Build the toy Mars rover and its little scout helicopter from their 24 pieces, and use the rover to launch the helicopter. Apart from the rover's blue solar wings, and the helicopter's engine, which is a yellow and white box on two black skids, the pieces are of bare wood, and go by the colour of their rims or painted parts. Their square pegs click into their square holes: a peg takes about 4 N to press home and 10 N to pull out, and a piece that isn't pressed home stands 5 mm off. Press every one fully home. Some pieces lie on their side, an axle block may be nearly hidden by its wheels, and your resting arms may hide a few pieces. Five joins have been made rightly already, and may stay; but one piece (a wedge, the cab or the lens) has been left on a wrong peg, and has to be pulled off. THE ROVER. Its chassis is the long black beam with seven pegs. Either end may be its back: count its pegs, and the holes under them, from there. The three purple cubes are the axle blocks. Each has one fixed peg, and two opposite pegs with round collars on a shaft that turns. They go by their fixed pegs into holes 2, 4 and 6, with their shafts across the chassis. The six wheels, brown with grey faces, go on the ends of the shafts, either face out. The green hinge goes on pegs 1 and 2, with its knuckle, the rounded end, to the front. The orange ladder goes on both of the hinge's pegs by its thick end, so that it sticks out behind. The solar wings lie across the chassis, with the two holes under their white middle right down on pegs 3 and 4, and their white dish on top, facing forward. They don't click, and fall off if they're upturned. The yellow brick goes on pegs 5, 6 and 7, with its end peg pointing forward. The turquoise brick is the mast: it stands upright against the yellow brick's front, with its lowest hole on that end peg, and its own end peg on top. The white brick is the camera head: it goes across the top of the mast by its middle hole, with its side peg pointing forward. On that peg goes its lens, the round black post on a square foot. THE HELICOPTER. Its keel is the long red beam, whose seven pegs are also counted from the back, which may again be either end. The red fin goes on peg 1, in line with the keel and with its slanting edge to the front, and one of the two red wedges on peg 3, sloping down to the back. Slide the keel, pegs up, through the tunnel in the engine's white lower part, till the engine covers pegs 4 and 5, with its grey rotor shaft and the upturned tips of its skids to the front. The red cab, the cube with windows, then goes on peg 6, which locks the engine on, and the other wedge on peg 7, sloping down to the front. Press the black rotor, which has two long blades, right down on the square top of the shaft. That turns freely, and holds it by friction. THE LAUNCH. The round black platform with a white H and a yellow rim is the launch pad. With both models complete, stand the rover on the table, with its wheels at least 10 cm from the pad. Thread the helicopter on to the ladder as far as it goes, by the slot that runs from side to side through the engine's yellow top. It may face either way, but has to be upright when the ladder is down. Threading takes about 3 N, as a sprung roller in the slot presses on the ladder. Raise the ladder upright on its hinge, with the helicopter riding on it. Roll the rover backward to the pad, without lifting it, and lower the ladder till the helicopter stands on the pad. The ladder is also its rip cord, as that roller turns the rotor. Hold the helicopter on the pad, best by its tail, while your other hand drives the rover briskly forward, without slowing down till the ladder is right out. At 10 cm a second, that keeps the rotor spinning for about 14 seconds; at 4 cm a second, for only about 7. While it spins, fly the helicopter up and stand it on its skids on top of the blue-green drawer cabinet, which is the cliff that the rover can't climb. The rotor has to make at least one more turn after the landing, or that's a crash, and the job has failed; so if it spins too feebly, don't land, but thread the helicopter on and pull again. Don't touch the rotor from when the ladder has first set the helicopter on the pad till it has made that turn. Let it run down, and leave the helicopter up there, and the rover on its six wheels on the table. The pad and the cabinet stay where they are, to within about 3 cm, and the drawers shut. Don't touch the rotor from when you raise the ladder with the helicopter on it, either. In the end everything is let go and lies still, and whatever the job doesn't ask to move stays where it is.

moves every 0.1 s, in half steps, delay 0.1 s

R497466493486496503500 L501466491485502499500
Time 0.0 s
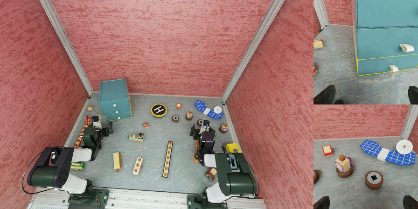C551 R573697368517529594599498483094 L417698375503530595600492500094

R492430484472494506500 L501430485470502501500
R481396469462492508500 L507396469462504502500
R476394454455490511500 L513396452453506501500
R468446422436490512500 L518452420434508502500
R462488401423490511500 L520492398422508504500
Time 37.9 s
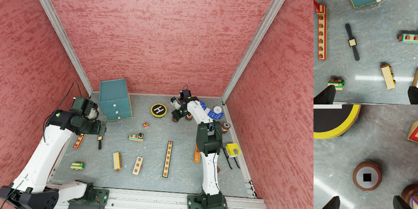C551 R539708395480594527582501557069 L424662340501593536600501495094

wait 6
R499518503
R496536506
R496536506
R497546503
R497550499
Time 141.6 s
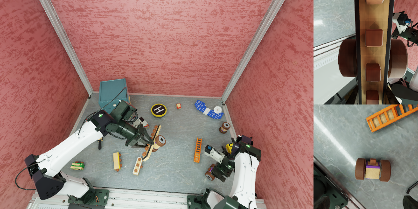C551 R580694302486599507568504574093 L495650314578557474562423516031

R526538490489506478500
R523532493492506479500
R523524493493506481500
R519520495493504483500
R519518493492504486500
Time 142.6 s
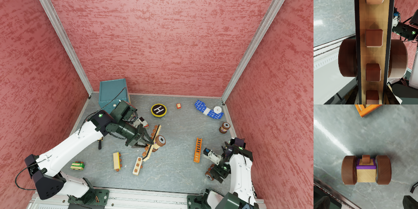C551 R583704302496600502572501570093 L495650314578557474562423516031

R512502491495500491500
R509502490495500491500
R509500490493500494500
R508500488493500494500
R507500491496500495500
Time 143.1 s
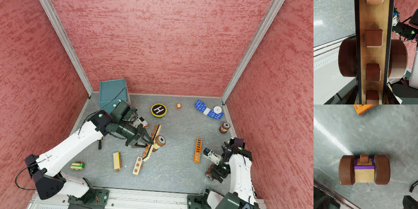C551 R584705302498600502572500569093 L495650314578557474562423516031

R503500492
R502500493
R499498496
R499498496
hold
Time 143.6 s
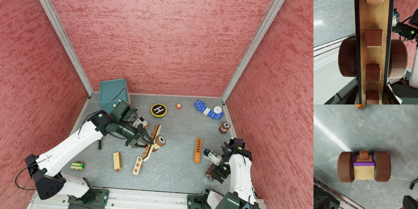C551 R585705301500600500572500569093 L495650314578557474562423516031

hold
hold
hold
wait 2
R498518501
R496536500
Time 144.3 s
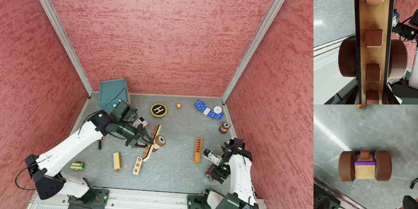C551 R585705300500600500572500569093 L495650314578557474562423516031

R498548501
R502544510
R505536518506500498500
R505522519506500498500
R505520518
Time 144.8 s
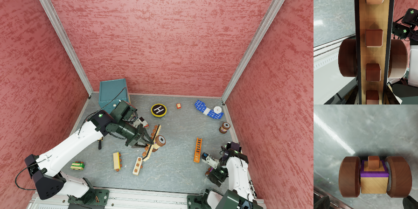C551 R584713298500600498572502569093 L495650314578557474562423516031

R503518514
R502522512
R502522510
R502522510
R502520512
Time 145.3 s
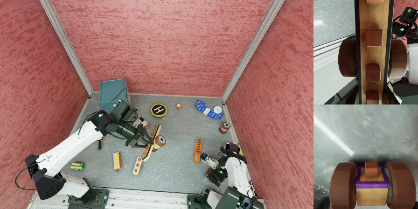C551 R584716299500600498572501569093 L495650314578557474562423516031

R502514512
R502508512
R502504510
R501504508
R498504507
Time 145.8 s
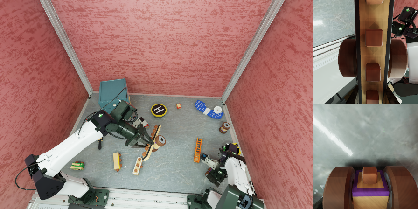C551 R584718299500600499572500569093 L495650314578557474562423516031

R498504507
R500504504
R500502504
hold
R499500503501500502460
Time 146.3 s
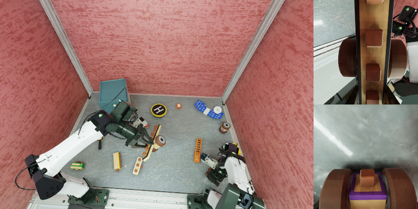C551 R584718300501600499572500569093 L495650314578557474562423516031

R498500501501500502460
R498500501501500502460
R500500500500498500460
R500500500500498500460
hold
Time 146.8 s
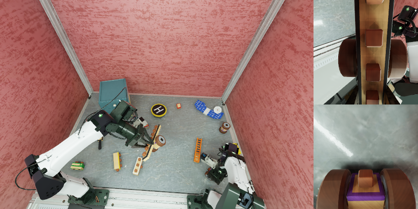C551 R584718300500600500572500569075 L495650314578557474562423516031

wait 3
R500478500 L490502506494488500490
R500456500 L482504514487474499490
R498426501500498494490 L473506519484466498490
R500404504500496489490 L468506523486464497490
R497396499498496484490 L471506531487466494490
R498426488493500488490 L484508525490476495490
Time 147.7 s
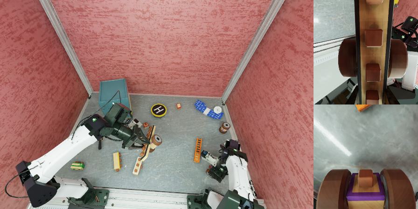C551 R583707303503600502569497572075 L490651315582555482557424531031

R493430481490502487490 L488512524489476498490
R490424480492502484490 L489514521488474496490
R489404487496500478490 L485516521488470496490
R496424491499502481490 L486510518492476497490
R492426486504504481490 L494502517497484497490
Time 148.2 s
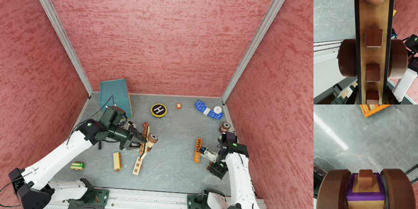C551 R580694303510600500565494575075 L488653317584553488552426543031

R485426482505506481490 L500500517499490496490
R479416491511502479490 L499506515499492498490
R481418495526506479490 L498508511500494500490
R484428493536510482490 L498508511
R482432492547512488490 L497506508
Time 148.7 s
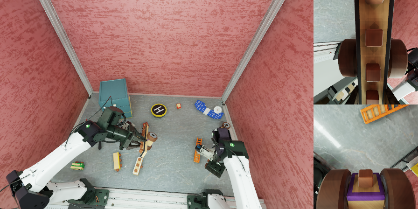C551 R573681302518598510561481577075 L488653318585552492550426546031

R480428499553512492490 L500502504
R476428505555512502490
R472426511555514509490
R465426514552514518490
R456424515552514525490
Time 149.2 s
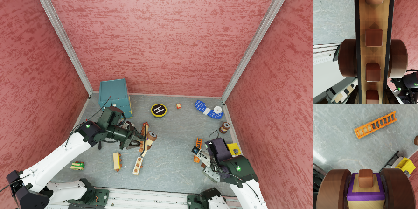C551 R566671300515592536559462572075 L488653319585552493549426546031

R451424517547516533490
R444424517541518540490
R464438518533522535490
R458440519528522532490
R448442520523520532490
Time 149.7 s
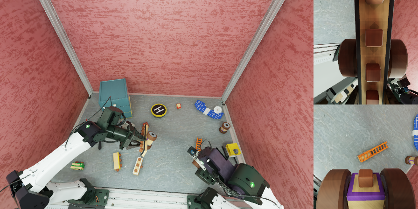C551 R554661300498585553563460566075 L488653319585552493549426546031

R431434522524516534490
R426436524523518532490
R426440524522520528490
R423442523523520525490
R449452524519520522490
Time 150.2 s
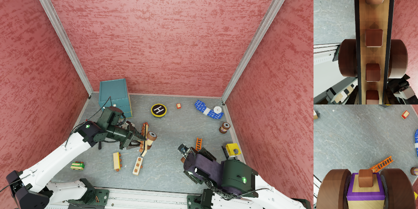C551 R539655301488581557567465565075 L488653319585552493549426546031

R447456525524518518490
R438458524528516513490
R419452523532512511490
R440458523528512511490
R442466527534512504490
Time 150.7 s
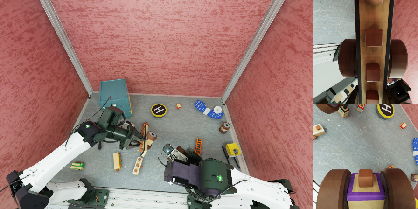C551 R525653301489578562567460562075 L488653319585552493549426546031

R439466526540508499490
R441466525539506500490
R444474526539502491490
R452474525542498488490
R464468523536498494490
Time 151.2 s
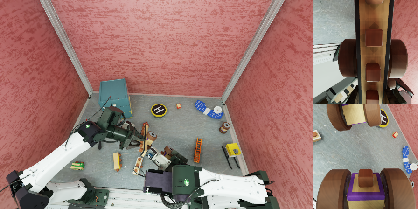C551 R513655302497570572560444557075 L488653319585552493549426546031

R465472520537494490490
R470474522535490486490
R475476518532490490490
R472478517526494494490
R474476516523496499490
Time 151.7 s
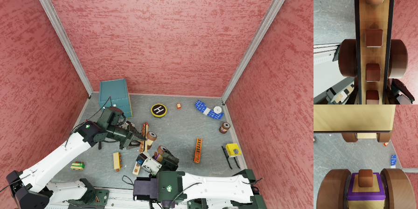C551 R508656303500561579549431553075 L488653319585552493549426546031

R472476515520498503490
R472474515519498505490
R471472513517498506490
R471470513518498508490
R471468513518498508490
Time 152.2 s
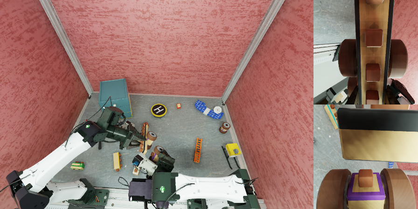C551 R504658304501559581545428552075 L488653319585552493549426546031

R477466513519498510490
R481464512517498511490
R485464512517498511490
R487464511516500509490
R489464511516500509490
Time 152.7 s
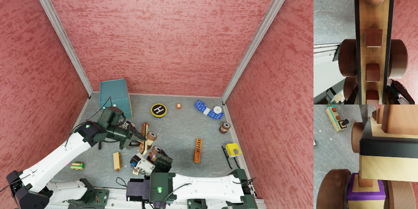C551 R502658304500558581545427552075 L487653319585552493549426546031

R492466512516500509490
R493470509514500508490
R497478508510500505490
R498484505506500504490
R499492503
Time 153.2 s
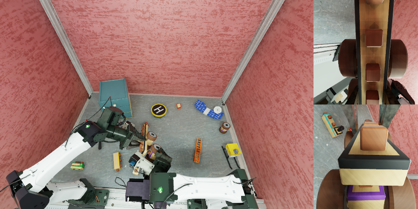C551 R501654305498553585547426548075 L487653319585552493549426546031

hold
hold
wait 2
R498504507501502502490
R499506513
R498510518
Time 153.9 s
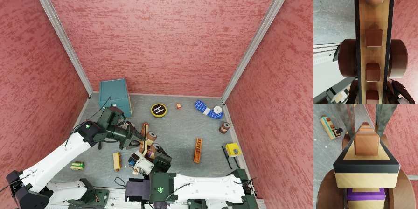C551 R500654306497552585547426547075 L487653319585552493549426546031

R499512520500504500490
R502516521
R502518521
R503518518
R505516513
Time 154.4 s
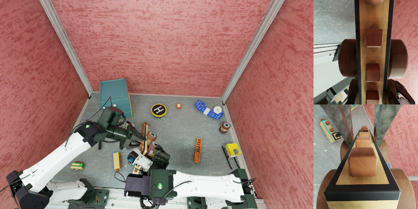C551 R499654309497552586549426546075 L487653319585552493549426546031

R505514509
R506512504
R508512505
R508512505
R508512505
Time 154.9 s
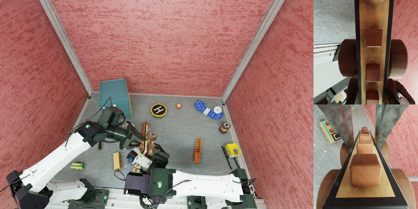C551 R499655309497552586549426546075 L487653319585552493549426546031

R508510503
R504506500
R504502499
hold
hold
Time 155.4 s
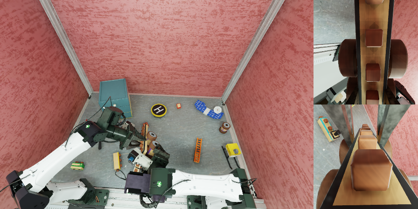C551 R499656310498552586548425546075 L487653319585552493549426546031

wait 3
R498502501
hold
R496500501
R496500501
R496500501
R496500501
R494500500
R494500500
R496498500
R496498500
R496498500
R496498500
R496498501
hold
hold
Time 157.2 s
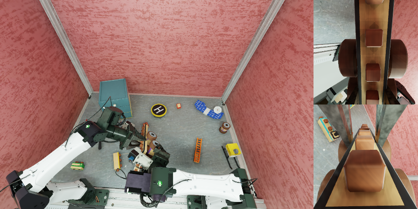C551 R499656310498552585548426546075 L487653319585552493549426546031

hold
R496500501
hold
hold
hold
hold
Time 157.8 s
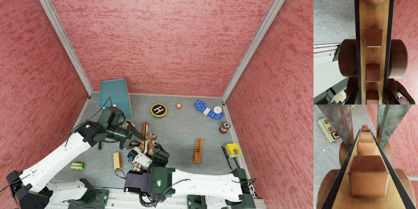C551 R499656310498552585548426546075 L487653319585552493549426546031

R498500501
R496498501
R494496502
R494496502
R494498502
R494498500
R496498500
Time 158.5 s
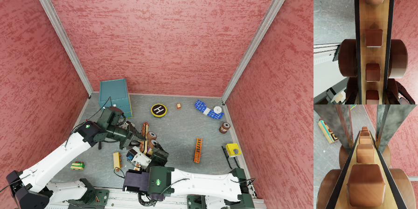C551 R498655311498552585548426546075 L487653319585552493549426546031

hold
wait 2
R498498501
R496498501
R494496500 L500502500
R489494500501500502490 L501502497498502501490
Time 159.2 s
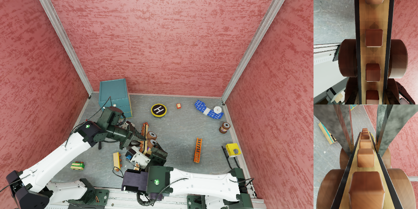C551 R497655311498552585548426546075 L487653319585552493549426546031

R479486502502500512490 L505508496
R467480504506500521490 L506512493496504501490
R459474505509500529490 L507516495494504502490
R453470505511500534490 L508520493493504505490
R455470505512500532490 L508520493493504505490
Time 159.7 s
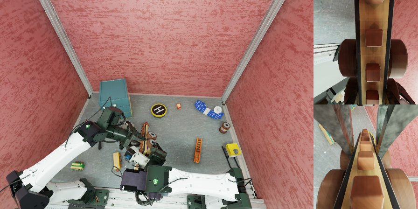C551 R496654311498552585549426547075 L487654319585552493549426547031

R462472506511500528490 L509520495495504504490
R462470508511502528490 L509520495495504504490
R471476507509502524490 L507516495494504502490
R474478506508500521490 L506514498
R478482504507500517490 L506512498496502501490
R484486504505500513490 L504510499
R488488502504500509490 L503508501
R494492502503500507490 L503506501498500501490
R494492500502500506490 L503506501
R494492500503500507490 L503506501
R494492500503500507490 L503506501
R494492500503500507490 L503506501
R494492500503500507490 L503506501
R494492500502500506490 L503506501
R494492500502500506490 L503506501
R494492502502500506490 L503506501
R494492502502500506490 L503506501
R494492502502500506490 L503506501
R494492500502500506490 L500504500
R494492502503502507490 L500504500
R494492502503502507490 L499504498
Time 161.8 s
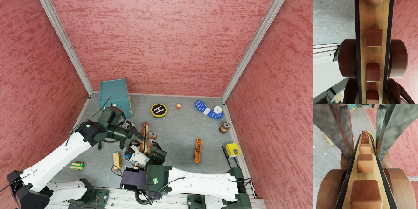C551 R496654311498552585549426546075 L488654319585552493549426546031

R494492502503502507490 L499504498
R500498500501500502490 L497502499
R504500500500500500490 L496498501
R508504499499500496490 L494496502500500500490
R514508497497500493490 L493492503502498499490
R518512497496500489490 L491488504
R520514496495500487490 L489486504504498499490
R520514496495500487490 L491486504
R520514496495500487490 L492486501
R520514496495500487490 L492486501
R522514496495500487490 L492488501
R519514495495500487490 L492488501
R522514496495500487490 L492488501
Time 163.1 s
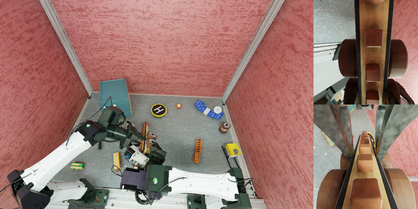C551 R496654311498553585550427547075 L487654320585551492549427547031

R522512496497500486490 L494488500
R522512496497500486490 L494486502506498500490
R522512496497500486490 L496486501506498500490
R520512496498500488490 L496488501
R522512496497500486490 L496488501
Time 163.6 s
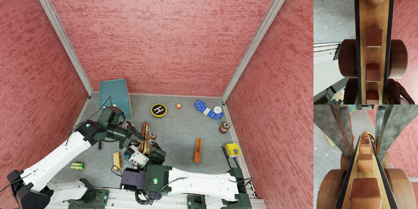C551 R495654311497553585550427547075 L487654319585552492549427547031

R520510496497500486490 L499488503506498498490
R523510498497500486490 L499486503506498498490
R516508496498500490515 L499490503
R509504496498500494515 L500494500502500499490
R504502499499500496514 L500496500
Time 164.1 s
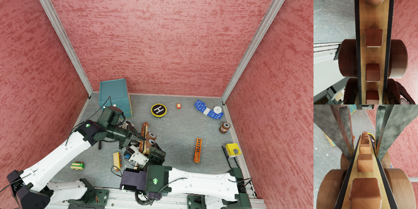C551 R496655311498553585549426547082 L486654319585553492550427547031

R483496500501498508500 L505500496497504499490
R475494501501498514500 L509502495497504497490
R472494500501498514500 L509500495497504497490
R475494501501498514500 L509500495
R473494502501498514500 L509500496
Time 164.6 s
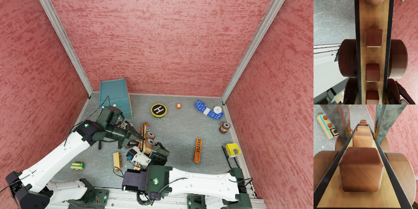C551 R499655311501554584545424547089 L486654320584554493550427547031

R475494501501500514500 L510500494497504497490
R473496502501500514500 L509500496
R475496503501498513500 L509500496
R479496502500500511500 L508500499
R484496502501500508500 L508500499
R489498500 L506502500
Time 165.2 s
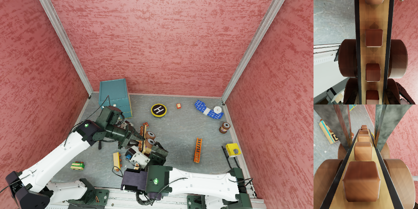C551 R497655311498553585549427547089 L486654320585553493550427547031

R494498500 L504502499
R496500500
hold
hold
hold
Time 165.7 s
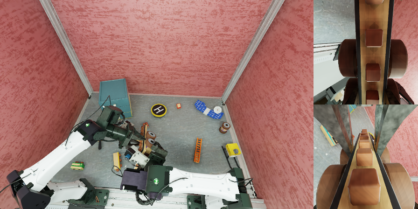C551 R496654311497553585551428547089 L486654320585552492549427548031

hold
hold
hold
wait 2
R493490494
R487482488
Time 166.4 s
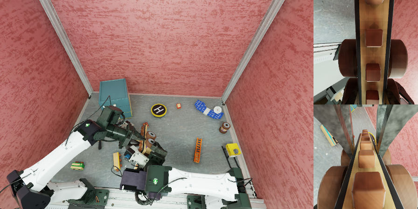C551 R495654311498553585550427547089 L487654320585552492549427547031

R481474484
R482474481
R486474482 L501504502508504514490
R488474481 L504508505515510527490
R498478479499502509500 L507512512522512539490
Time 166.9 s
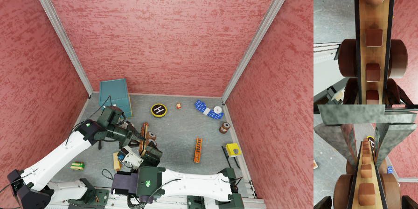C551 R489649308496553584552429547089 L488654319583555490553429545031

R507482478497504525500 L506518521526512546490
R514482475493508537500 L503534525527512552490
R520476473488508547500 L503544529527512554490
R523474470484508553500 L502556533526512556490
R524478469480508555500 L503562535529512557490
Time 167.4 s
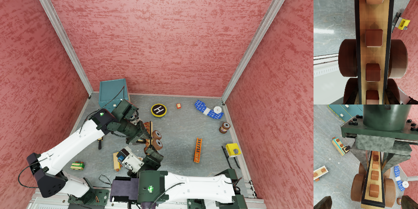C551 R489645304489554583565440547089 L494656323568573491572437530031

R526482468476506554500 L503570540529512557490
R529486469473506551500 L503574542531512557490
R537486473469504548500 L500582543530510555490
R543486473469502546500 L498584544529510553490
R534494478474500534500 L490566536526508544490
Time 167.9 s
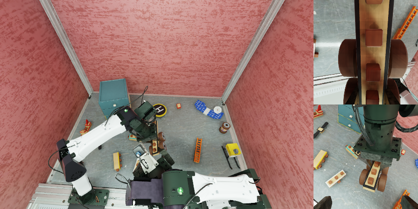C551 R496639299475558577582471549089 L501670328543590496590458514031

R549496483475498525500 L488562535524506540490
R560500488475498518500 L487564533525508537490
R574502491473498515500 L490568534525508537490
R587504498479500506500 L492580535525508537490
R592510505484500498500 L490586534525508537490
